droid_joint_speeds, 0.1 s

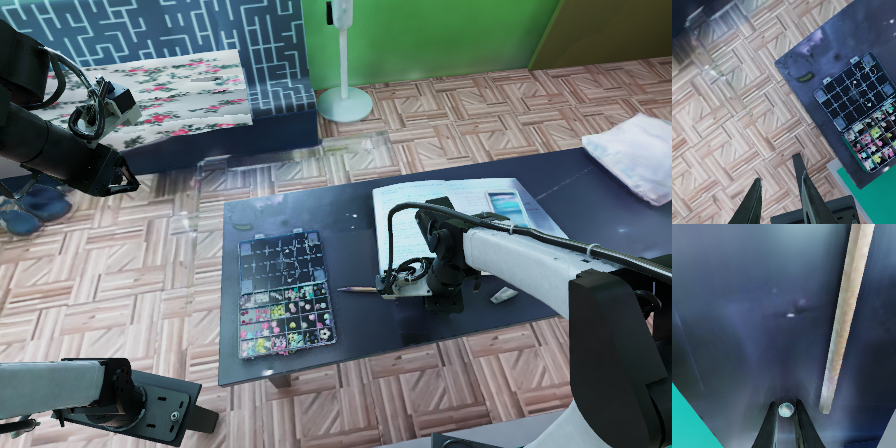R joints 25 105 61 -47 0 -74, 276 -182 14, -1 0 -100, 99 16 -1, 11. L joints 11 77 88 -81 11 25, 276 334 265, 37 -11 -92, -27 -96 1, 26. Camera -3 -44 674, 54 10 -84, 18 -98 0

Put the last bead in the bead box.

[0.37, 0.02, 0.44, -0.51, 0.02, 0.26, 1.00, 0.00, 0.00, 0.00, 0.00, 0.00, 0.00, 0.71]
